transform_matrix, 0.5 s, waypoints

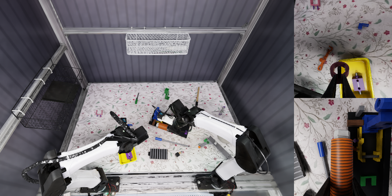R 271 -84 101, 20 30 -93, 90 -44 6, 36. L 188 196 140, 49 30 -82, 14 -95 -26, 11. Camera -123 62 872, 63 -1 -78, -2 -100 0
right matrix: 0.391 0.898 0.204 0.271 0.849 -0.437 0.298 -0.084 0.356 0.057 -0.933 0.101; gripper: 0.036
left matrix: 0.857 0.145 0.494 0.188 -0.010 -0.955 0.298 0.196 0.515 -0.260 -0.817 0.140; gripper: 0.011

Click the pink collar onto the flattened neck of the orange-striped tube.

right matrix: 0.216 0.972 0.090 0.275 0.866 -0.233 0.442 -0.010 0.451 -0.018 -0.892 0.093; gripper: 0.000
left matrix: 0.797 0.028 0.604 0.187 -0.176 -0.944 0.277 0.196 0.578 -0.327 -0.747 0.150; gripper: 0.000
